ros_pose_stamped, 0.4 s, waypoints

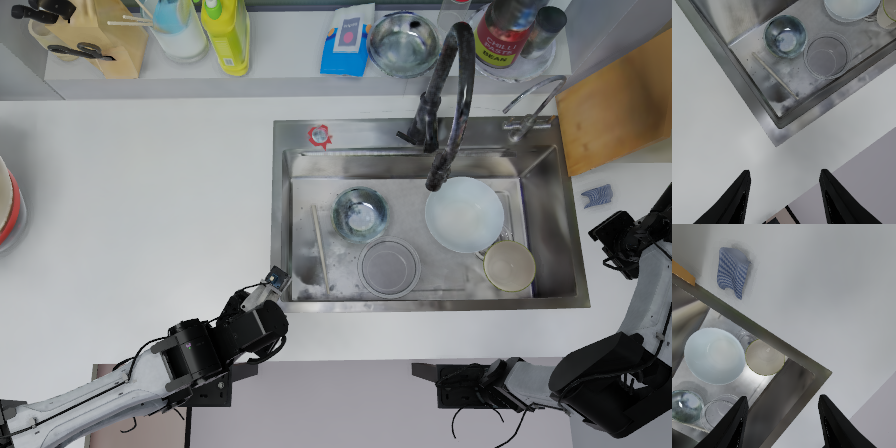R 260 -518 344, 15 -18 -97, -81 -59 -2, 59. L 138 123 337, 38 -25 -89, -56 -83 0, 59. Camera 72 0 1239, 25 0 -97, 1 -100 0
right_pose: {position: {x: 0.2601, y: -0.5176, z: 0.3441}, orientation: {x: 0.884, y: -0.452, z: 0.110, w: 0.045}}
right_gripper: {position: 0.0592}
left_pose: {position: {x: 0.1383, y: 0.1227, z: 0.3372}, orientation: {x: 0.930, y: -0.284, z: 0.224, w: 0.066}}
left_gripper: {position: 0.0592}

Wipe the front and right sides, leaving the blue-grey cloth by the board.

right_pose: {position: {x: 0.2541, y: -0.5173, z: 0.3469}, orientation: {x: 0.884, y: -0.452, z: 0.106, w: 0.055}}
right_gripper: {position: 0.0597}
left_gripper: {position: 0.0603}
